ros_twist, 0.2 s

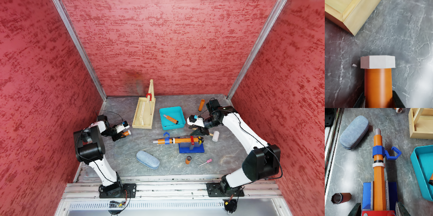R 273 -123 206, -2 72 -69, 100 2 0, 42. L 350 337 21, 26 -47 -84, -87 -49 0, 28. Camera -116 51 888, 64 0 -77, -1 -100 0

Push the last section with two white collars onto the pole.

right_twist: {linear: {x: 0.000, y: 0.000, z: 0.000}, angular: {x: 0.00, y: -0.01, z: -0.01}}
right_gripper: {position: 0.043}
left_twist: {linear: {x: -0.013, y: -0.018, z: 0.105}, angular: {x: -0.02, y: 0.00, z: -0.08}}
left_gripper: {position: 0.000}
